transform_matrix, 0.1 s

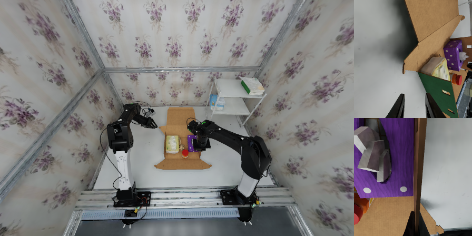R 255 -106 80, -6 -7 -100, -2 -100 7, 3. L 444 216 90, -3 -72 -69, -37 -64 67, 28. Camera -56 59 788, 64 -1 -77, -2 -100 1
right matrix: 0.998 -0.016 -0.063 0.255 -0.021 -0.997 -0.072 -0.106 -0.062 0.074 -0.995 0.080; gripper: 0.003
left matrix: 0.928 -0.373 -0.026 0.444 -0.277 -0.637 -0.719 0.216 0.251 0.674 -0.694 0.090; gripper: 0.028

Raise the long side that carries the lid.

right gripper: 0.000
left matrix: 0.920 -0.392 0.016 0.455 -0.248 -0.612 -0.751 0.228 0.304 0.687 -0.660 0.084
